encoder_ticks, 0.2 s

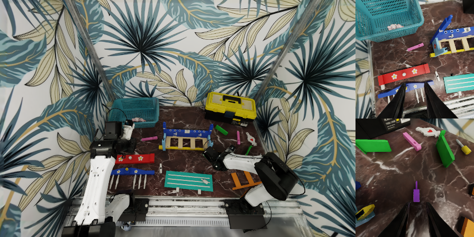R joints 38 90 37 -30 45 81, 259 -249 37, 50 -50 -71, -71 -71 0, 35. L joints 3 57 64 -63 8 11, 251 294 237, 55 -11 -83, -18 -98 1, 38. Camera -114 68 893, 63 -1 -78, 0 -100 2
2484,3073,2464,1709,2562,2973,35,2088,2699,2776,1335,2142,2174,38

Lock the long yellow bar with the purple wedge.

2453,3094,2451,1777,2557,2923,34,2088,2699,2776,1335,2142,2174,38
